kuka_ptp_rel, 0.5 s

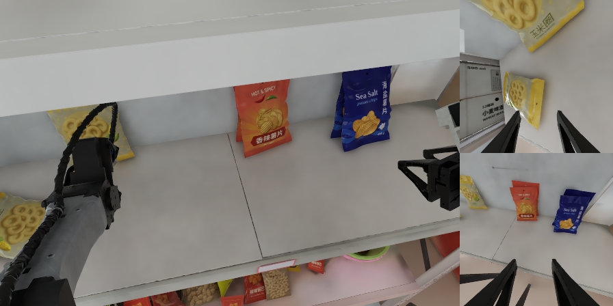R joints -41 50 60 -61 -49 -43, 232 -262 278, 80 30 -52, 35 -94 0, 53. L joints 7 75 42 -20 -26 30, 313 345 113, 48 51 -71, -7 -79 -61, 54. Camera -63 69 682, 64 -5 -76, -8 -100 0

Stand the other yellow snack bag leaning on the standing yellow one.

R: GRIP(53.6)
L: PTP_REL {A1 2.72, A2 5.46, A3 2.11, A4 -0.94, A5 -5.93, A6 3.01}
